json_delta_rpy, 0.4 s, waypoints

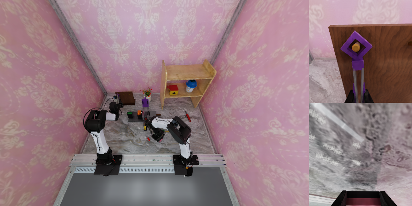R 155 -109 25, -26 -27 -93, 70 -72 1, 43. L 540 321 123, 98 8 -17, 8 -100 0, 13. Camera -111 -54 898, 62 0 -79, 0 -100 0

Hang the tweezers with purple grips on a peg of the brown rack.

{"right": {"position": {"x": -3.9, "y": -1.7, "z": -8.8}, "rotation": {"roll": 0.0, "pitch": 1.6, "yaw": 0.5}, "grip": 0.41}, "left": {"position": {"x": 0.0, "y": 0.0, "z": 0.1}, "rotation": {"roll": 0.0, "pitch": 0.1, "yaw": 0.0}, "grip": 0.00}}
